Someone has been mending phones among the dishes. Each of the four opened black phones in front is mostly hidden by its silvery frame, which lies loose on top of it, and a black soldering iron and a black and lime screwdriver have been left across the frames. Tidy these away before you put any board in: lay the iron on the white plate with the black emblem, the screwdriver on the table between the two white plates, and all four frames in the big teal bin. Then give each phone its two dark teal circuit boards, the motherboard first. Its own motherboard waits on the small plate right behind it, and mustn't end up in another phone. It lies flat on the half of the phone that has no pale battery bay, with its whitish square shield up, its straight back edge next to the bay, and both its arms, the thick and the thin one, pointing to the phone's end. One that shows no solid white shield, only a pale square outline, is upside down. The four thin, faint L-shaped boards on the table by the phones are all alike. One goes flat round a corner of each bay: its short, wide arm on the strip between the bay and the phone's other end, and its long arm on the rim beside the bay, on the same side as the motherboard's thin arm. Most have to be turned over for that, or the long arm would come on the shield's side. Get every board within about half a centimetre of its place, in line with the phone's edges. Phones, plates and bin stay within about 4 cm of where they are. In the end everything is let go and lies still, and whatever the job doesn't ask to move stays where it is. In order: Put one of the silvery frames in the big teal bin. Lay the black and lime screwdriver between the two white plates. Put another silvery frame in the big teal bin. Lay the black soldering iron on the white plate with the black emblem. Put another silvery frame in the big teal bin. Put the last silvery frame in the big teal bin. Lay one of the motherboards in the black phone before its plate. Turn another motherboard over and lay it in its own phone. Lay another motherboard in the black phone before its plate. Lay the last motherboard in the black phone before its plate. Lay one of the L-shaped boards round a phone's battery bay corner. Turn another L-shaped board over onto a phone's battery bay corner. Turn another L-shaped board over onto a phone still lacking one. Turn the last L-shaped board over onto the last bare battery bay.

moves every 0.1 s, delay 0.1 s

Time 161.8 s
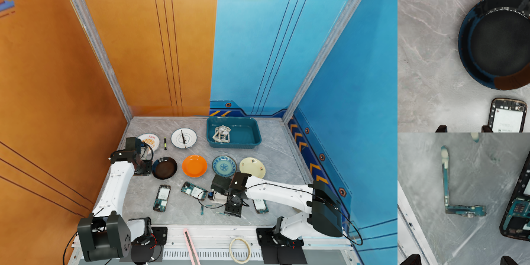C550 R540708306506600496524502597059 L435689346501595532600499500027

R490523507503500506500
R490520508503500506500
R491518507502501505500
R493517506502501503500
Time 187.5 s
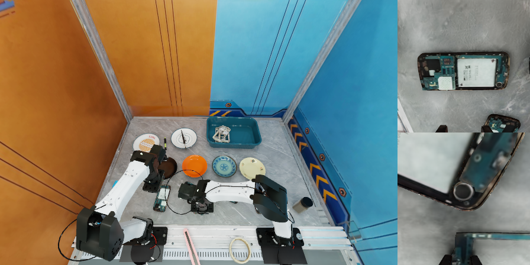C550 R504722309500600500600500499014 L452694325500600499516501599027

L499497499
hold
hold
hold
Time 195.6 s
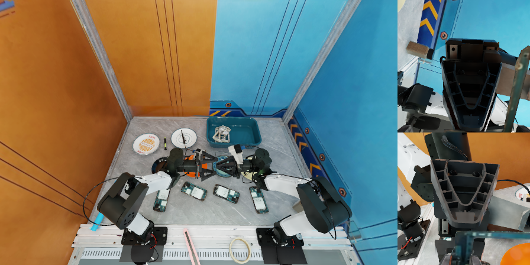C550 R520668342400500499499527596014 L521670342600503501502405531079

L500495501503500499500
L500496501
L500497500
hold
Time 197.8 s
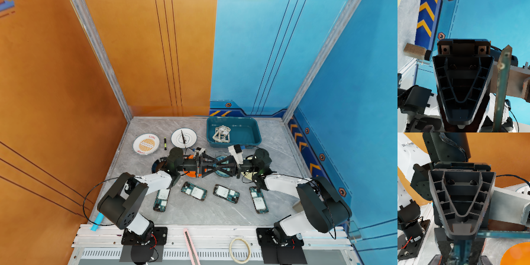C550 R520669342400500499499528596027 L521668342600501501501404529047

R505500499 L491501499
R510500499 L483501499
R522500499500500499500 L478502497505506502500
R531501495499500498500 L476502497511510504500
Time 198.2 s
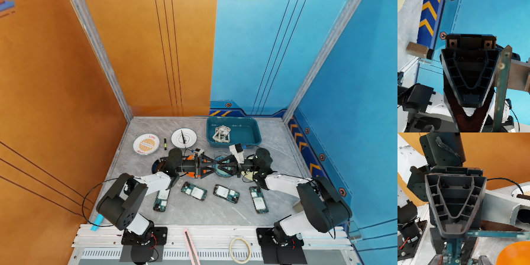C550 R522668344400500501501527596027 L519669342600502501502404530047

R536505492496502495500 L487505494515516507500
R536511488492504491500 L499507491517519509500
R530518488488506489500 L506508490518521509500
R526523488485507487500 L506514488517521510500
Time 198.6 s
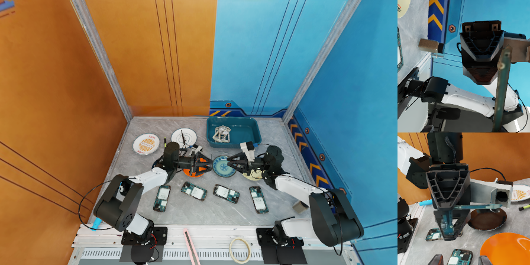C550 R534666346401504510511524596027 L515668342599508490509401513047

R522525490483508487500 L505522487515521511500
R522523493483510487500 L505527484513522512500
R523522494484511487500 L503528481512522512500
R523521494485511487500 L502526478511522512500
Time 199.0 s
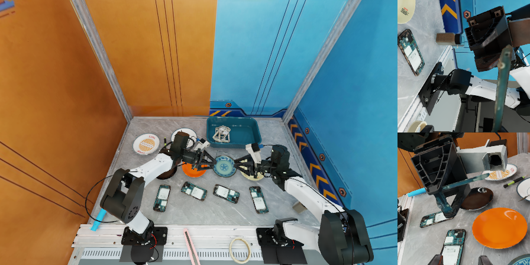C550 R541669345403516520524531592027 L519670343595521477519402489047

R523520493485511487500 L501523477512522512500
R523519492485511487500 L500522477512521513500
R523517492486511487500 L499520479513521513500
R523516492486511487500 L498519480513520513500
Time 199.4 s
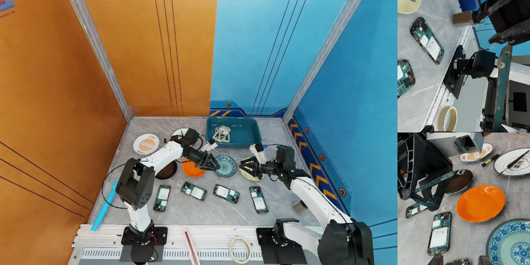C550 R549673346410531531541536584027 L523675341586535463524408467047

R523516492487511488500 L498519482512520513500
R523515491487512488500 L498518483512520513500
R523515491487512488500 L498518485512520513500
R522513492487512488500 L498517485512520513500
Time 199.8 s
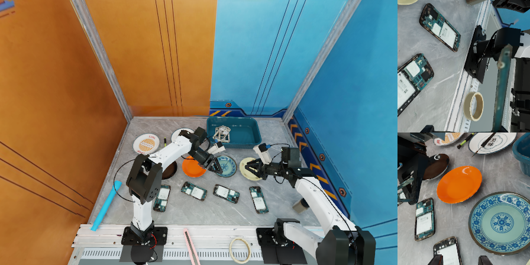C550 R557676347420545539557538573027 L525679338574551457524419446047

R523513493487512488500 L497517485512519514500
R523513493487512489500 L497517486512519514500
R524513492488512489500 L497517486512519515500
R523512492488512489500 L497517488512519515500
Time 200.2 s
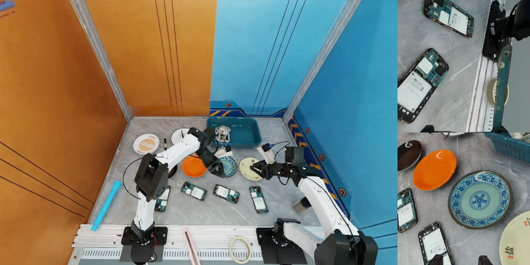C550 R564679347432559544571536561027 L528682336561566455519433428046

R523511492488512489500 L496518488512519515500
R523510493488513489500 L495518488512519515500
R524511493488514489500 L494518489512519516500
R524512493487514489500 L495518490513519516500
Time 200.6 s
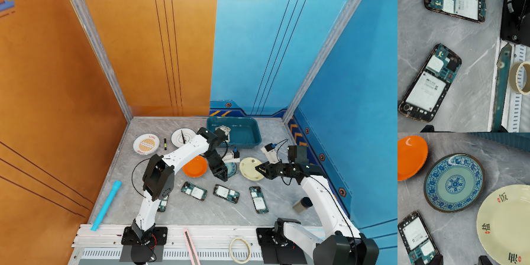C550 R572681347446570547582530549027 L531685334546579459510450414046

R525512494487514489500 L494518490513519516500
R525512494487515490500 L493518490513519516500
R525513494487515490500 L493517491513518517500
R525514493487515490500 L493517492514518517500
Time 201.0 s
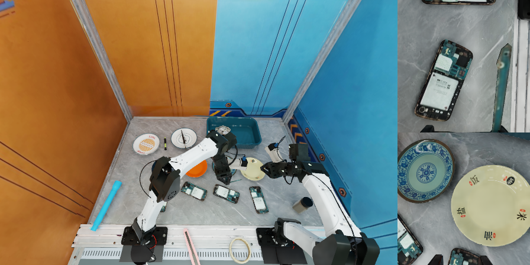C550 R579683348462580547591522535027 L534688333532589468497467406046

R525513494487515489500 L492517493514518517500
R526512494487516489500 L491517493514518517500
R518509494490512493500 L489514496509513515500
R516509493491511494500 L489513497508512514500
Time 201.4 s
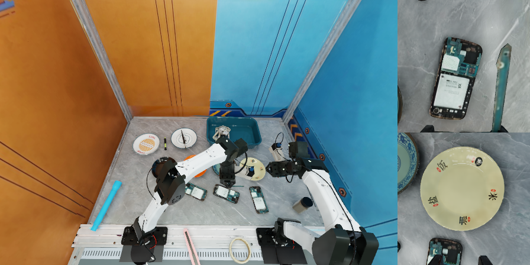C550 R587686348478587544597514521027 L537691331519596480483484403046

R514509493491510494500 L489513497507511514500
R514508494491510494500 L489513496507512514500
R510506494493508496500 L488511495504509512500
R508505493493507497500 L488510494503508512500
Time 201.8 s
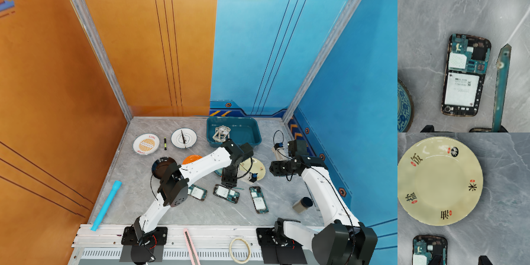C550 R592688348489591540599507512027 L538693331512599490474493404046

R507505493494506498500 L488509496503507511500
R507506494493506497500 L489510496504508512500
R507507494493506497500 L490510494504508512500
R507506494493507497500 L491511494504508512500
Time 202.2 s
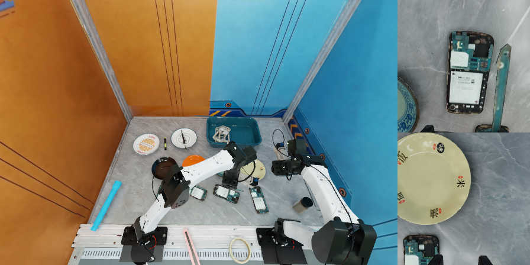C550 R595688348495592538600503507027 L538694331508600496468499405046

R505505493494506498500 L489509496502506511500
R502504493495504500500 L488508497500504509500
R500503493496503501500 L488507498499503508500
R498503494496502501500 L488507497498502508500
